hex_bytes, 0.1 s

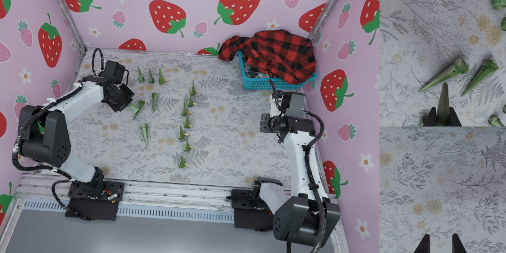R 315 720 427, 4 83 56, 100 0 -6, 22. L -241 772 546, 11 92 39, 70 -35 62, 13. Camera 876, 2 87 49, 100 -2 0

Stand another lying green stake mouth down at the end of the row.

800800800800800800C2288084283979C8718A8FFF
